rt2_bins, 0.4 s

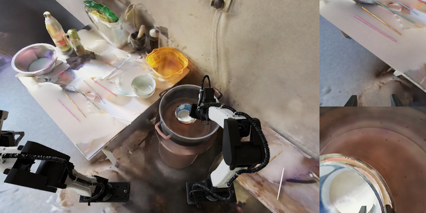R 377 -192 37, 42 12 -90, -17 -96 -21, 18. L 165 522 252, 70 -5 -71, -8 -100 -1, 34. Camera -90 10 877, 52 -1 -86, 0 -100 2

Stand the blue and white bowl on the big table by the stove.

0 132 127 131 128 124 128 205 128 128 128 128 128 128 162
